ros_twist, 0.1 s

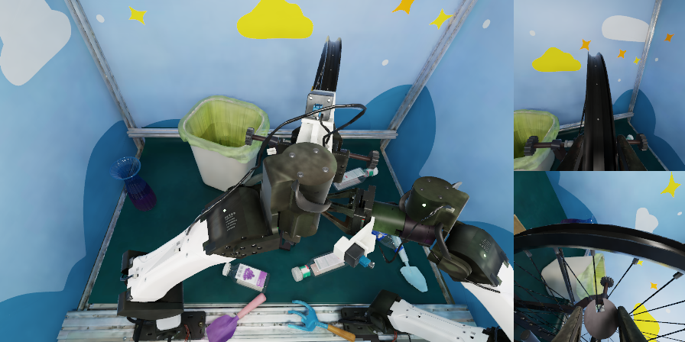R 163 -79 419, 42 88 -24, 20 17 97, 32. L 219 -41 586, 94 -35 2, -35 -93 11, 29. Camera -101 86 870, 61 -4 -79, -3 -100 3

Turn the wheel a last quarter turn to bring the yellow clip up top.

right_twist: {linear: {x: 0.000, y: 0.000, z: 0.000}, angular: {x: 0.00, y: 0.00, z: 0.00}}
right_gripper: {position: 0.027}
left_twist: {linear: {x: -0.008, y: 0.009, z: 0.012}, angular: {x: -0.08, y: -0.05, z: 0.05}}
left_gripper: {position: 0.026}
